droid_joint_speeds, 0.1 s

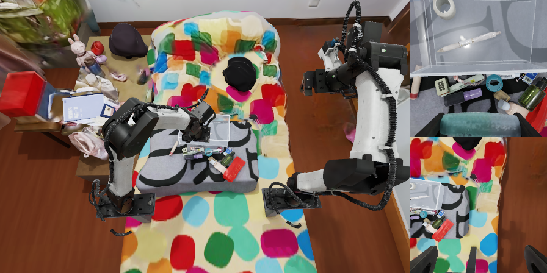R joints -12 77 98 -84 -6 -12, 273 -352 474, 47 1 -88, 1 -100 0, 94. L joints -46 115 66 -26 -5 -38, 290 34 144, 24 -13 -96, -13 -99 10, 71. Camera -174 21 996, 48 -2 -88, -4 -100 0

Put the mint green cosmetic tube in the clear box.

[0.00, 0.00, 0.00, 0.00, 0.00, 0.00, 0.00, 0.17, 0.42, 0.69, -0.29, 0.14, 0.12, 0.36]
